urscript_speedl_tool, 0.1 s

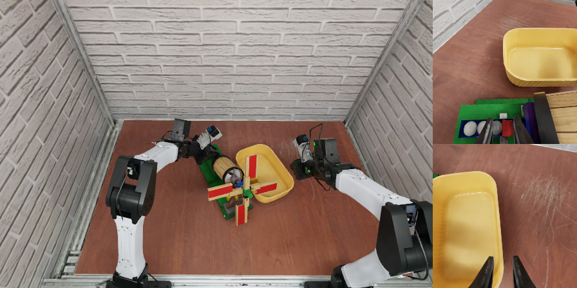R 298 773 531, -24 74 62, 95 5 31, 24. L -2 785 604, 75 57 33, 41 0 -91, 21. Camera 901, 0 77 63, 100 0 0

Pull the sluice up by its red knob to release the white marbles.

speedl(in_tool([0.015, -0.107, -0.076, -0.16, 0.24, 0.13]), a=5) # right
rq_move(255) # right
speedl(in_tool([0.000, 0.000, 0.000, 0.00, 0.00, 0.00]), a=5) # left
rq_move(201) # left
